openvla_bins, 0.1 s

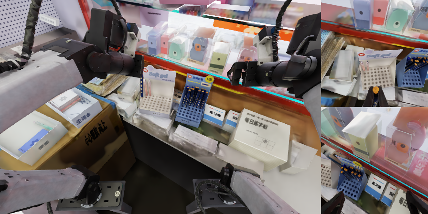R 268 -106 435, -2 -24 97, 100 -1 1, 93. L -72 -143 484, 33 -20 92, 93 21 -29, 8. Camera 454, 1 -65 -76

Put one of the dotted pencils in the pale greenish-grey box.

128 128 128 128 128 128 255 104 128 127 118 114 114 4
